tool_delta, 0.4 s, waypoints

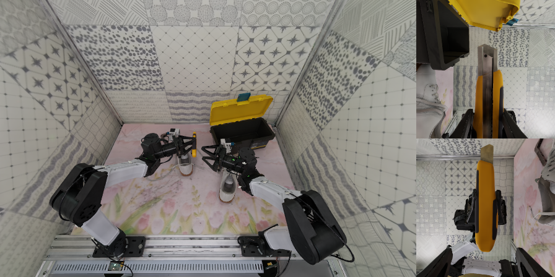R -10 553 361, -92 2 38, 1 100 -2, 78. L -68 558 432, 92 2 39, 1 -100 3, 33. Camera 800, 0 78 63, 100 -1 0

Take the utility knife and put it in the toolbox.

R498498555500499500499 L500502500499500501467
